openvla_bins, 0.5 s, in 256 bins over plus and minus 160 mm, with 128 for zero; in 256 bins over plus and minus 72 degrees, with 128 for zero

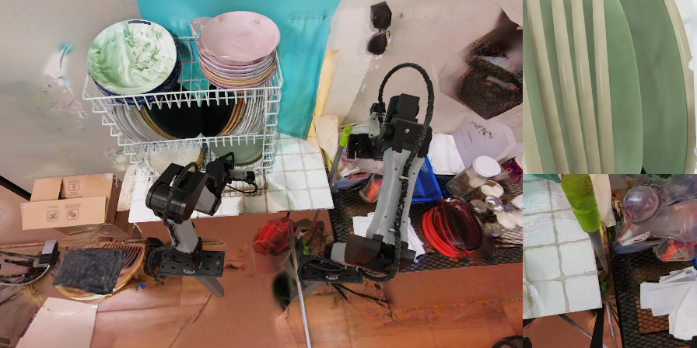R 297 -66 785, 1 3 100, 100 6 -1, 93. L -115 -62 1037, 24 -66 71, -10 72 69, 25. Camera 947, 2 -49 -87

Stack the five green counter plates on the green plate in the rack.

128 128 128 128 128 128 255 126 143 144 121 126 129 0
